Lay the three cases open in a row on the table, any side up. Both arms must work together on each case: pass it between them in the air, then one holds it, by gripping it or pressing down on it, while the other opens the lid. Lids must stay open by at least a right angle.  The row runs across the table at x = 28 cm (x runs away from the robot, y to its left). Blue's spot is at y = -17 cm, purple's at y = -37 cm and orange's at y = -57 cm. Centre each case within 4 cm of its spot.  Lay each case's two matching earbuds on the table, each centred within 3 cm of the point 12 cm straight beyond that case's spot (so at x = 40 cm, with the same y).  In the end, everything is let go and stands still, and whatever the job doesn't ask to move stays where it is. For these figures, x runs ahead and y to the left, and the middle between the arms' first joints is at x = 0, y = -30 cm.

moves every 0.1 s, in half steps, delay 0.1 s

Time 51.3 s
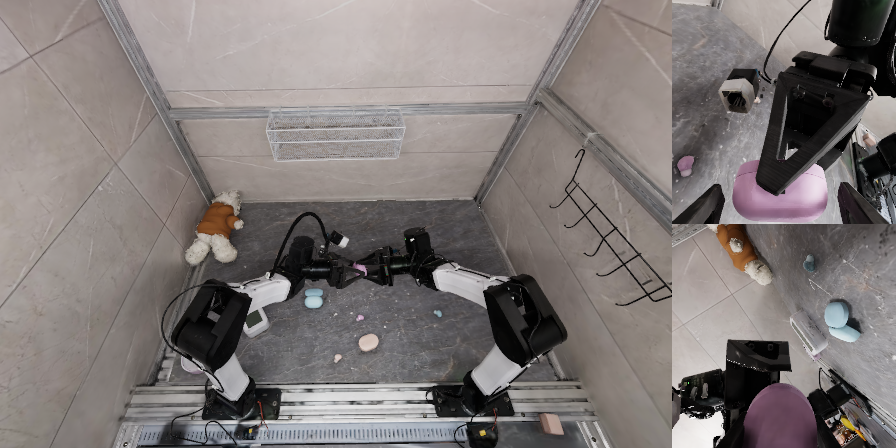C551 R514681352405529509520582447041 L515681352595527514528444422076

hold
L499502498500500500469
L499502498500500500469
L499502498500500500484
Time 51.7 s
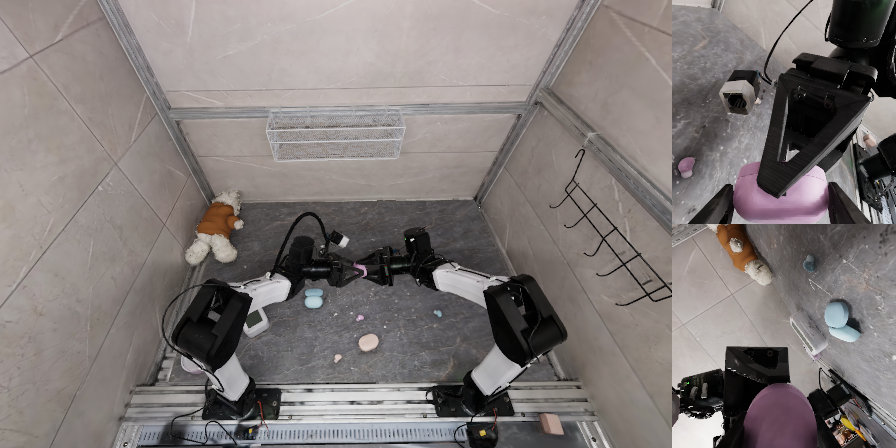C551 R514681352405529509520582447041 L515681352595527515528444422058

L501502497500500500487
L499502498500500500487
L499502498500500500487
R500500500499500503529
R500500500499500503529
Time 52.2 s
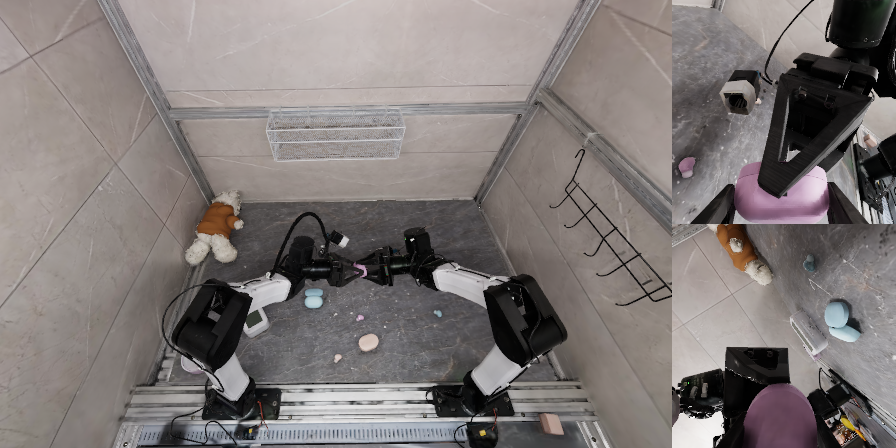C551 R514681353405529509520582447058 L515681352595527515528444422058

R499502498498500501520
R501504497 L499504498
R499500498499498498500 L499504498496502502490
R498494501 L499504498497502504490
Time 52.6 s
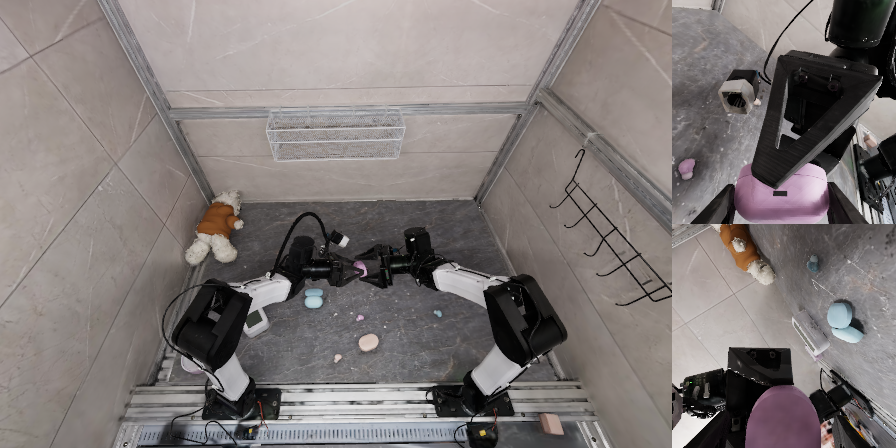C551 R514681353405529509520583447069 L515681352595527515528444422058

R494478507500494491500 L501504497494506510490
R491462513505490487500 L502502499493510514490
R492466511504490485500 L504496503495512513490
R492474506504490489500 L502506495493512514490
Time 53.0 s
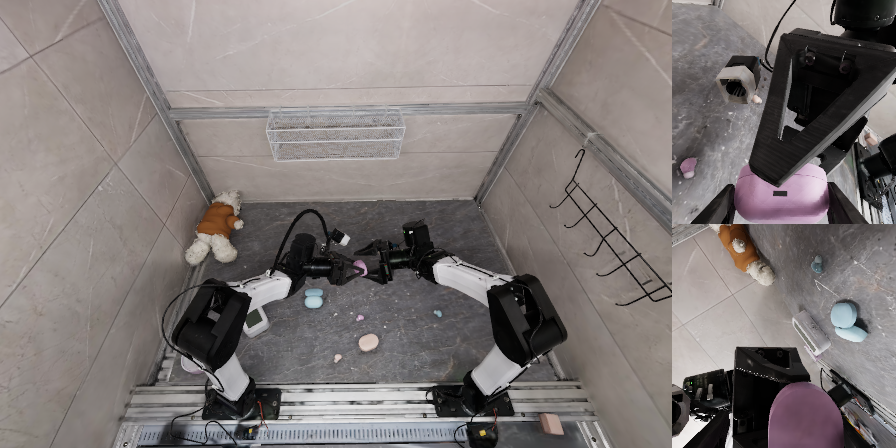C551 R514676356406533508524582449069 L515678354595529514528446421058

R498488501501490493500 L499524483488510512490
R501494502501492497500 L497532479485508511490
R510488513500494500500 L496534482487506510490
R518480525 L495534485487504510490
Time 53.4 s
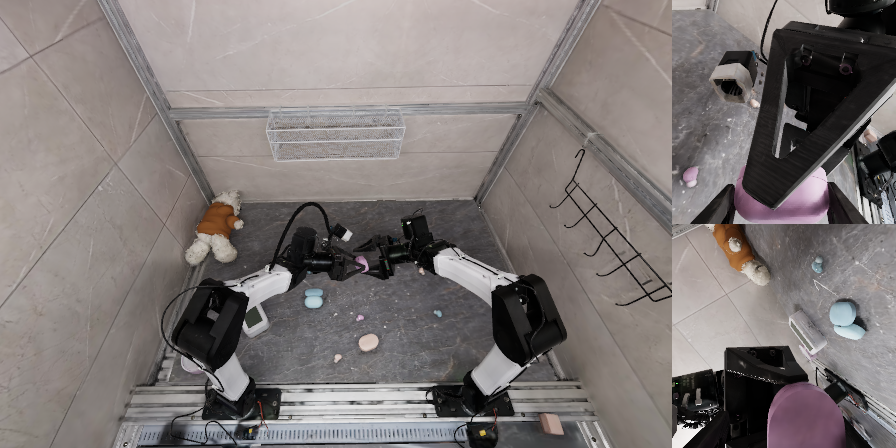C551 R514675355407537505529580448069 L516677353595531511526447419058

R525474530504496505500 L497530488486502509490
R533472533505496506500 L497530488486502509490
R539474530509494509500 L496528487487502506490
R538476524509490509500 L499518489491502504490
